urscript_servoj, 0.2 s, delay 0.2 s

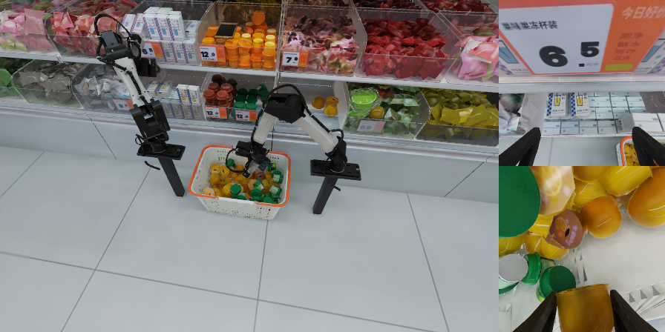R joints 81 142 69 -18 24 -65, 120 -62 220, 39 -7 -92, 52 84 16, 56. L joints 41 40 65 -67 34 26, 192 442 686, 83 -2 -55, -2 -100 1, 94. Camera -677 -130 1198, 62 10 -78, 15 -99 -1
servoj([1.4168, 2.4710, 1.1981, -0.3061, 0.4143, -1.1394]) # right
rq_move(102) # right
servoj([0.7129, 0.7012, 1.1292, -1.1638, 0.5925, 0.4551]) # left
rq_move(0) # left

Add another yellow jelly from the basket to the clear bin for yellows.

servoj([1.5014, 2.0308, 1.0284, -0.5743, 0.5326, -0.8363]) # right
rq_move(110) # right
